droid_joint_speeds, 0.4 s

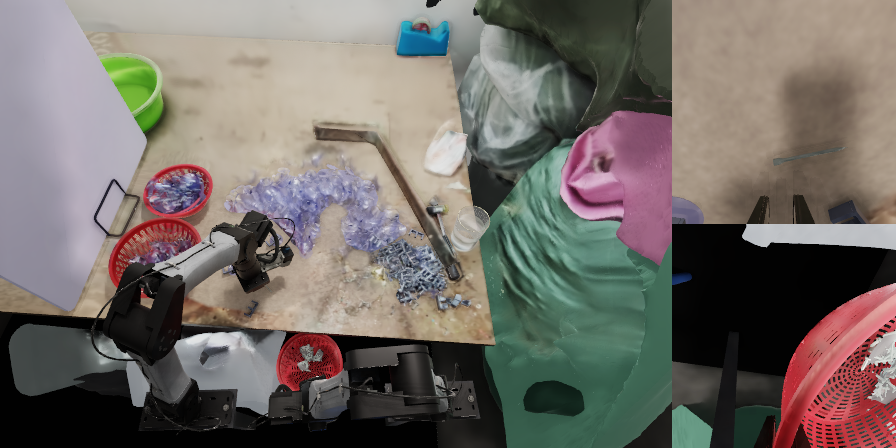R joints 92 110 43 -21 12 -12, 25 -13 -75, 21 3 -98, 95 24 21, 10. L joints -24 106 68 -51 0 38, 297 145 29, 1 -1 -100, -89 -46 -1, 15. Camera -81 -49 957, 51 -2 -86, -3 -100 1

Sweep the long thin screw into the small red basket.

[0.00, 0.00, 0.00, 0.00, 0.00, 0.00, 0.98, 0.00, 0.00, 0.00, -0.01, -0.01, 0.00, 0.84]
